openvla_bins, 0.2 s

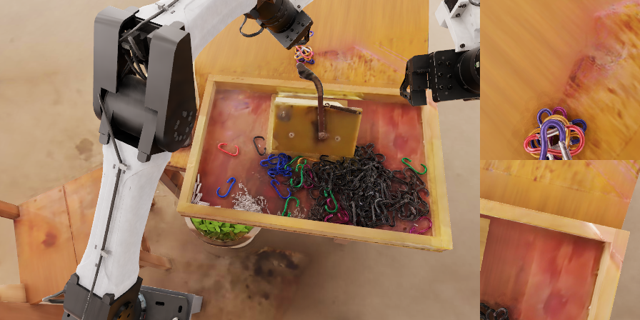R 305 -114 481, 4 -2 100, 99 -10 -4, 91. L 126 -256 641, 55 5 84, 53 76 -39, 21. Camera 558, -8 -40 -91

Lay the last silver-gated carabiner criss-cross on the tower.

128 128 128 128 128 128 248 129 131 133 126 128 129 54
